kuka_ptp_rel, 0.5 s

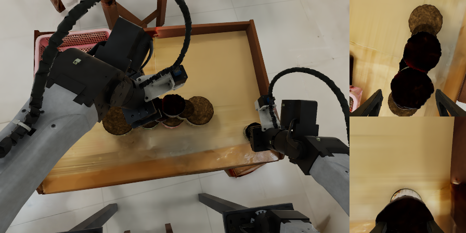R joints -7 76 33 -28 -3 -9, 253 -293 30, 33 1 -94, 4 -100 0, 38. L joints -32 104 90 -57 12 39, 331 21 156, 16 -35 -92, -95 -30 -5, 75. Camera 159 21 636, 26 -12 -96, -10 -99 10

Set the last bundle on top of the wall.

R: PTP_REL {A1 -0.34, A2 -8.31, A3 2.05, A4 -5.87, A5 -0.58, A6 -1.14}
R: GRIP(25.9)
L: PTP_REL {A1 5.30, A2 -8.02, A3 -6.82, A4 -1.74, A5 -0.85, A6 -4.00}
L: GRIP(75.9)
